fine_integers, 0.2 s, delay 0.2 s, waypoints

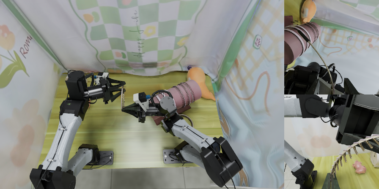R 166 48 275, 0 100 8, 99 1 -11, 3. L 249 51 328, 30 -94 -17, 33 -7 94, 38. Camera -111 -38 954, 46 1 -89, -2 -100 -2
16635,4820,27478,-12006,-10680,-11595,312,24889,5080,32796,16649,5278,72,3782

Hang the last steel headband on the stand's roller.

16674,4830,27464,-12005,-10679,-11633,0,25166,5043,32682,16680,5558,194,3754
